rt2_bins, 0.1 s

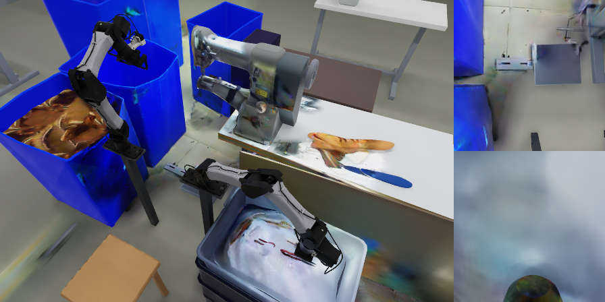R -57 -724 -76, 29 -3 -96, -96 2 -29, 38. L 271 267 306, 47 -3 -88, -2 -100 2, 92. Camera -596 -645 1021, 59 30 -75, 45 -89 0

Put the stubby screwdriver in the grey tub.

0 129 128 132 127 128 129 151 128 128 128 128 128 128 0
